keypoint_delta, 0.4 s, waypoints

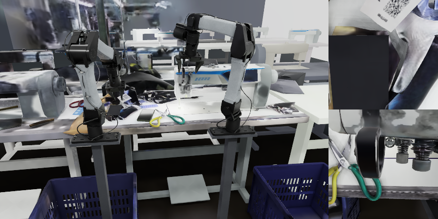R 116 261 1142, -10 97 20, 99 7 13, 85. L -253 417 1173, 4 97 24, 99 -6 9, 36. Camera 510, 0 38 92, 100 1 0

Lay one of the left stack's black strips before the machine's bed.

R631458522497488546506481550 L502522505498506483489502481
